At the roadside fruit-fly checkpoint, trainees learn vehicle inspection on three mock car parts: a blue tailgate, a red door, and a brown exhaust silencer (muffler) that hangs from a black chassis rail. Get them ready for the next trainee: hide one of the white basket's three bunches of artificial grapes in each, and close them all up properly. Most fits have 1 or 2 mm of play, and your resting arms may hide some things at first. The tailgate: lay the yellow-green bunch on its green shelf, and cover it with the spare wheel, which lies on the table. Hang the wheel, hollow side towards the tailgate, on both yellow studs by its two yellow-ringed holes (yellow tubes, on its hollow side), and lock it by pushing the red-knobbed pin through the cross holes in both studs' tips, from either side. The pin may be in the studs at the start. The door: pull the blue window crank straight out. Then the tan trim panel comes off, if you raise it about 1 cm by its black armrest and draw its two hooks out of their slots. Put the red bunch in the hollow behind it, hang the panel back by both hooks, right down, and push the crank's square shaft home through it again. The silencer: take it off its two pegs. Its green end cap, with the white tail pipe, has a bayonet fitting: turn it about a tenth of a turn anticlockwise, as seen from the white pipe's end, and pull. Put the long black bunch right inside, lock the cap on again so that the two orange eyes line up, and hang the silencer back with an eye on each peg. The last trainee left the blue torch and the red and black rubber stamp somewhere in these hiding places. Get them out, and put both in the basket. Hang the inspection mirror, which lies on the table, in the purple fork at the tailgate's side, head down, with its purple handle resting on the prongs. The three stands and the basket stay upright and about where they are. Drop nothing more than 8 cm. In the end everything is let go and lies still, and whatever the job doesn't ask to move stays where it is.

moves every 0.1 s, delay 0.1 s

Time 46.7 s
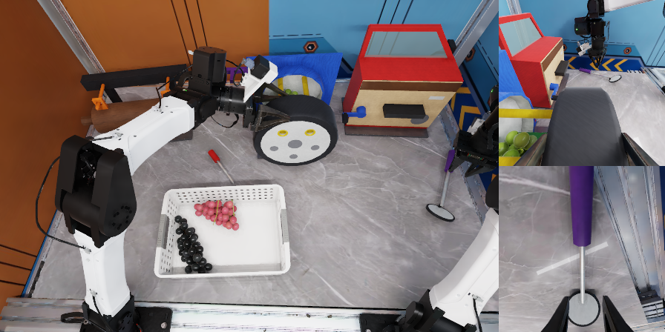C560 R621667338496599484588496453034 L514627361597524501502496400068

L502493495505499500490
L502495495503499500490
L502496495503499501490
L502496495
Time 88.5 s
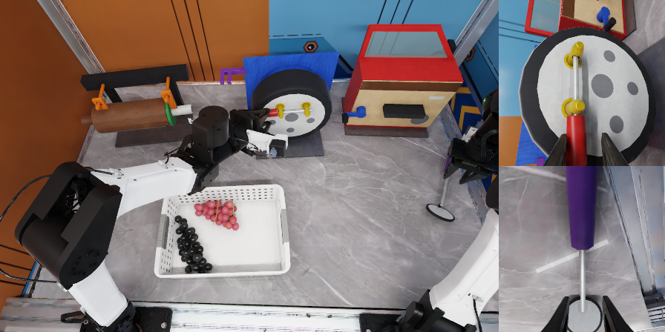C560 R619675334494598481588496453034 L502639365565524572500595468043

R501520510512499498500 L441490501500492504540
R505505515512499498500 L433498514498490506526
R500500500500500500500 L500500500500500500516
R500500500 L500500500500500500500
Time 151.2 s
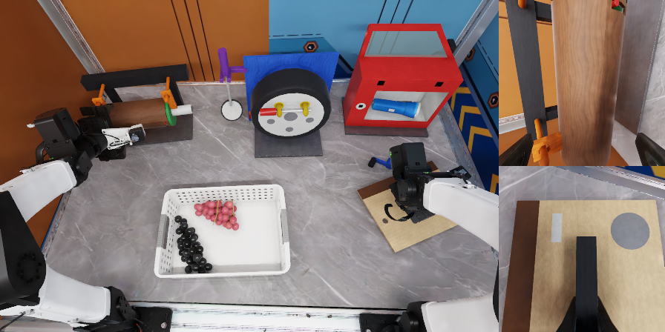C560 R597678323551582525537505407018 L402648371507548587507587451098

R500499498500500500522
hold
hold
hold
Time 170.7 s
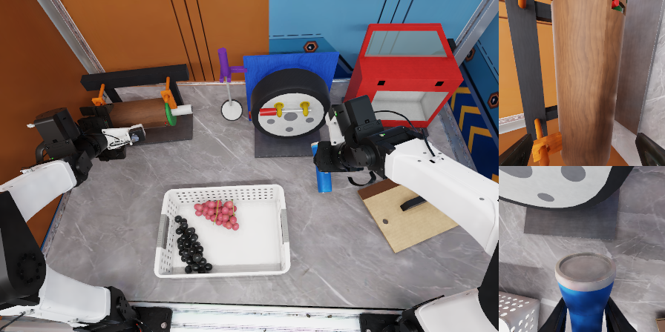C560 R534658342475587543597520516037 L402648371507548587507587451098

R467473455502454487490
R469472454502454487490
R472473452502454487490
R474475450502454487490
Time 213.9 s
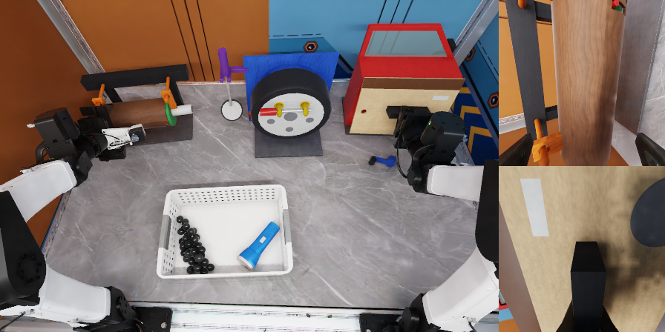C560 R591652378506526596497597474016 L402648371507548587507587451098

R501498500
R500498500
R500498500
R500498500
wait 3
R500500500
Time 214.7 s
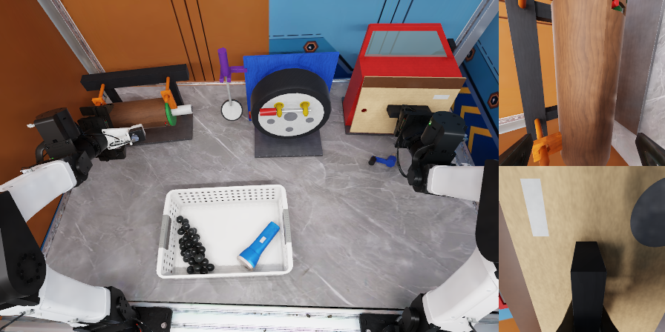C560 R591652379506525597498597475016 L402648371507548587507587451098

R500499500
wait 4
R500498500
R500498500
R500498500
R500498500
hold
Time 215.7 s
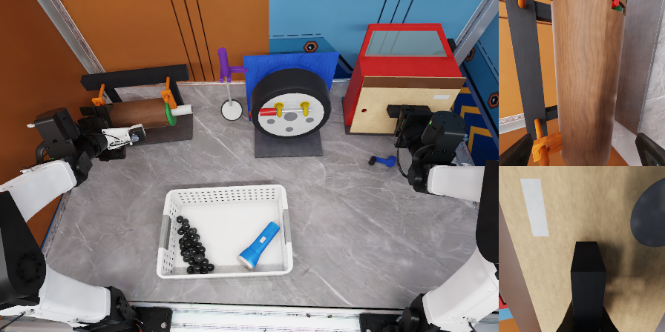C560 R591652378506525597498597475016 L402648371507548587507587451098

hold
hold
R500498501
R500498501
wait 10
R500499502502500500490
R500499503503500500490
R500500504505500500490
R501500505506500500490
R501501506508500500490
R500501506509500500490
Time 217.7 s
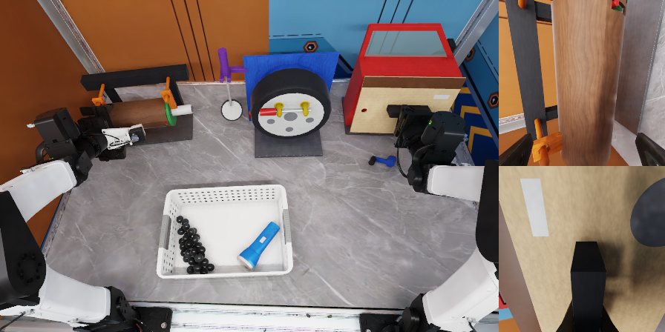C560 R591652379506525597498597475016 L402648371507548587507587451098

R500501506509500500490
R500501505509500500490
R500501505509500500490
R500501505509500500490
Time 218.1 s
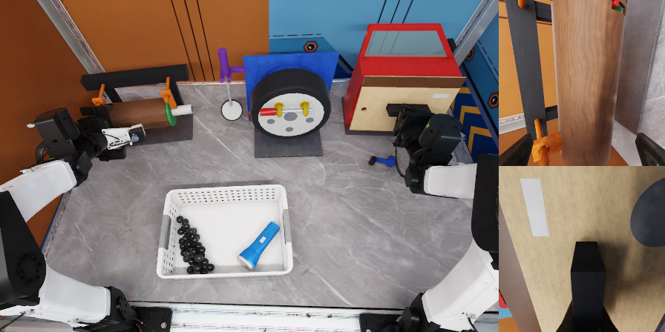C560 R592652381506519598498598481016 L402648371507548587507587451098

R500500503508500500490
R500500502506500500490
R499500501505500500490
R499500501504500500490
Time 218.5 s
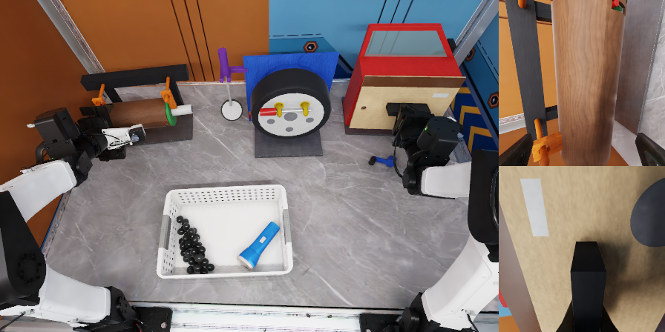C560 R592653381507516598498599484016 L402648371507548587507587451098

R499500501504500500490
R499499500504500500490
hold
hold
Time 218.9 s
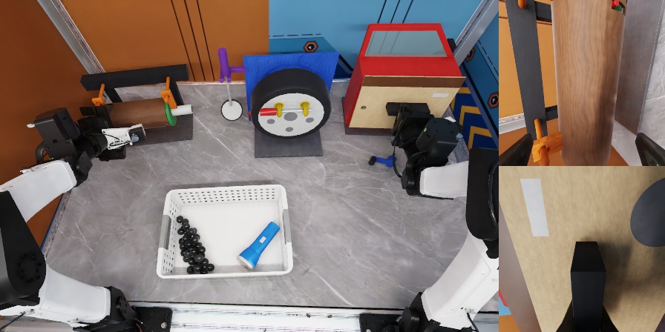C560 R592653382507514599498599486016 L402648371507548587507587451098

hold
hold
hold
hold
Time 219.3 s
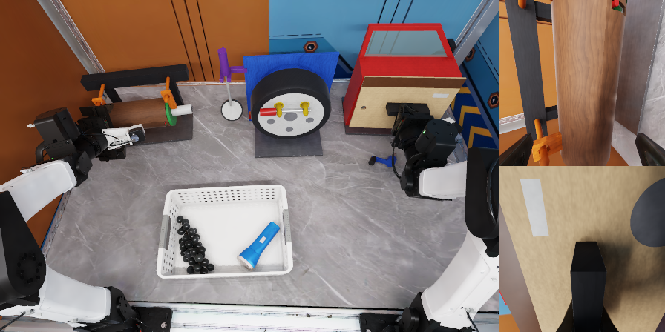C560 R592653381507513599498599487016 L402648371507548587507587451098

hold
R500500501501499500490
R500500502503499500490
R502501503504500500490
R502501504505500500490
R502501504504500500490
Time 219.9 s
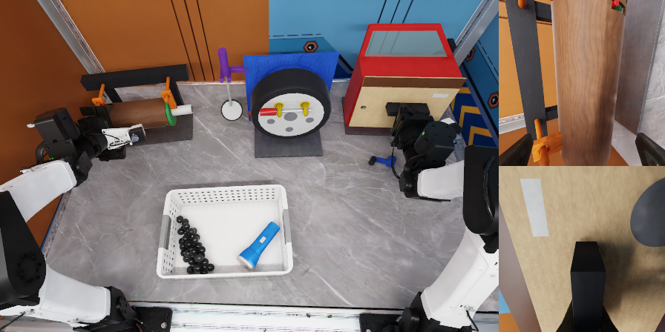C560 R592653382507510599499600490016 L402648371507548587507587451098

R502501505504499500490
R502501505504499500490
R502501506504499500490
R502502507504499500490
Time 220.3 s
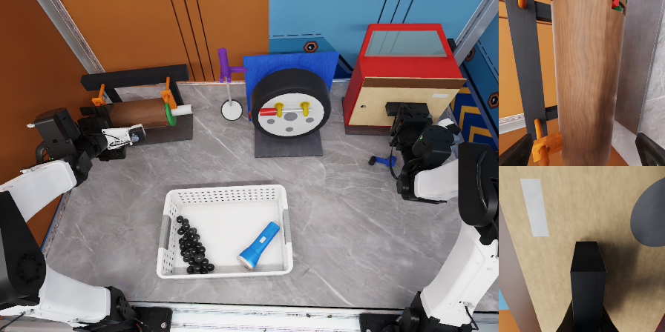C560 R592653382507504600499600496016 L402648371507548587507587451098

R502502508504499500490
R502502507
R502501506
R502502505
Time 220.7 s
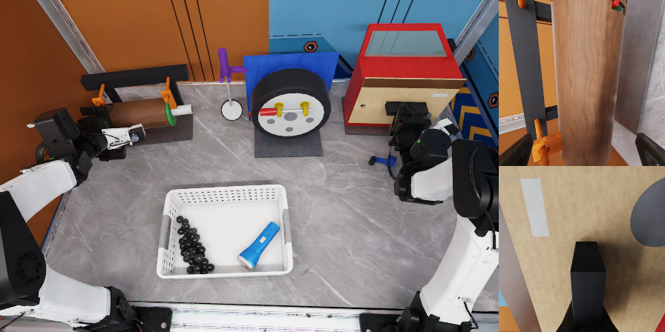C560 R592653383507499600499600501016 L402648371507548587507587451098

R502502505
R502501505
R502501504
R501501503
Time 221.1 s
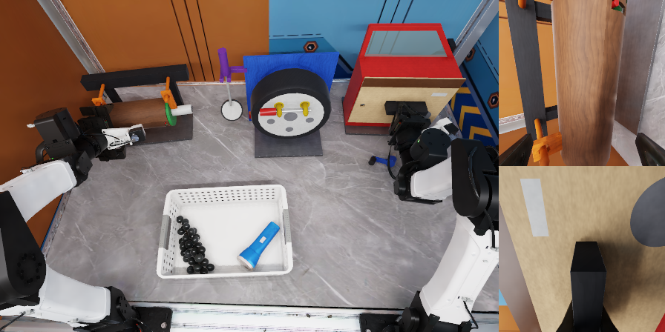C560 R592653384506499600499600501016 L402648371507548587507587451098

R501501502
hold
hold
hold
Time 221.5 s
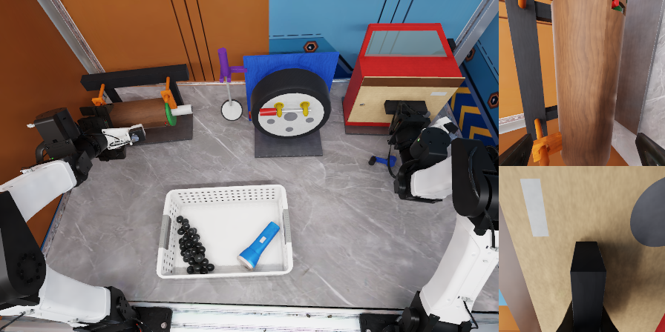C560 R592653384506499600499600501016 L402648371507548587507587451098

hold
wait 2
R499502500498500500490
R498502501497500500490
R498502501497500500490
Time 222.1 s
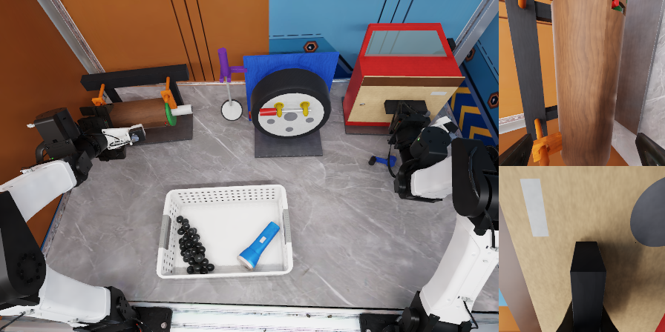C560 R592653385506500600499600500016 L402648371507548587507587451098

R498502500497500500490
R499502499497500500490
R499502499
R499502499
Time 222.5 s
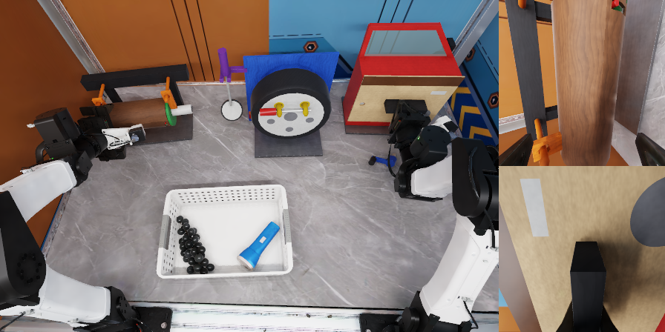C560 R592653385506500600499600500016 L402648371507548587507587451098

R499502499
R499502499
R500502499
R500502499
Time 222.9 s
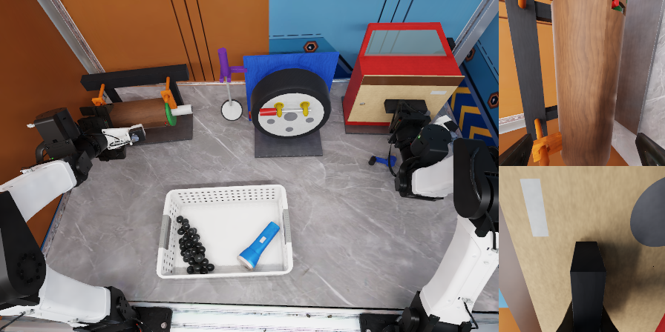C560 R592653385505502600499600498016 L402648371507548587507587451098

R501502499
R500502499
R501502499
R501502499
R501502499
R500502499
R500502499
R500502499
R500502499
R500502499
R500502499
R501502499
R500502499
R500502499
R500502499
R501502499
hold
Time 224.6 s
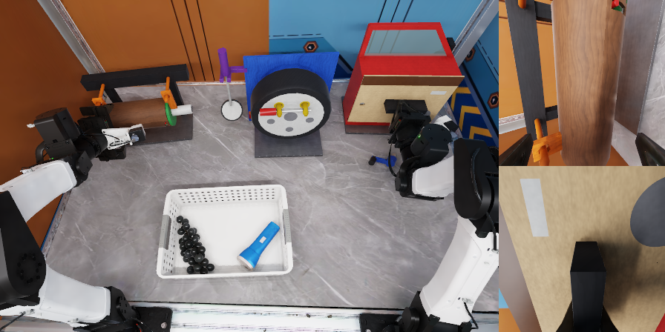C560 R592654385505502600499600498016 L402648371507548587507587451098

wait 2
R500503500
R500506500501500500490
R500509501
R500512501502500500490
R500513501
R500513501
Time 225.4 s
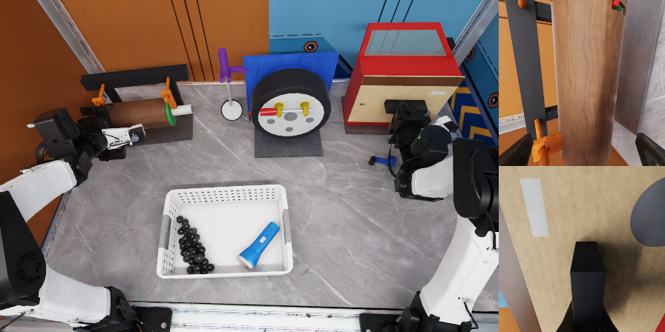C560 R592654385506500600499600500016 L402648371507548587507587451098

R500511501
R500511501
R500511501
R500511501
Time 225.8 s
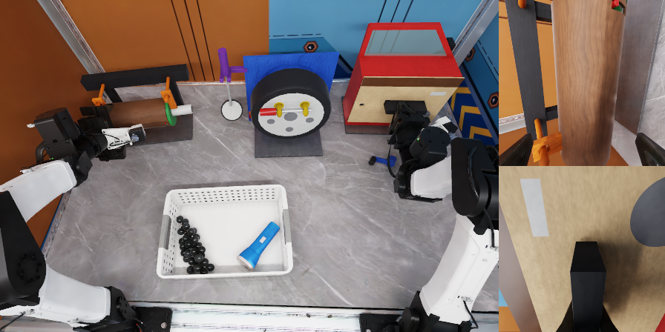C560 R592654385506499600499600501016 L402648371507548587507587451098

R500510501
R500510501
R501510501
R501510501
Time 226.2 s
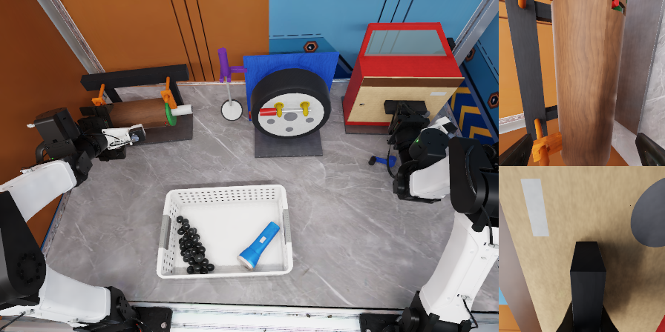C560 R592654385506497600500600503016 L402648371507548587507587451098

R500510501497500501490
R500510501497500501490
R500509501496500501490
R501509501496500501490
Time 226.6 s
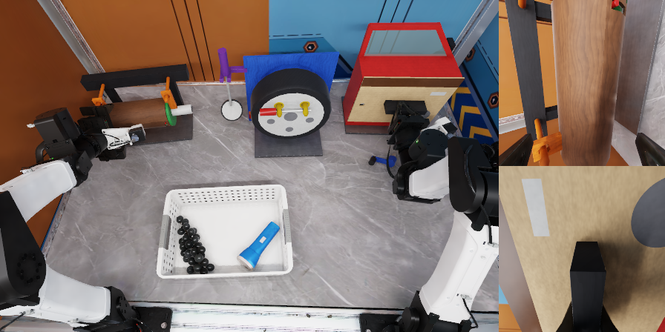C560 R592654385506497600500600503016 L402648371507548587507587451098

R500510501496500501490
R500507501496500501490
R500504501496500501490
R501500501496500501490
R501490501
R500490501
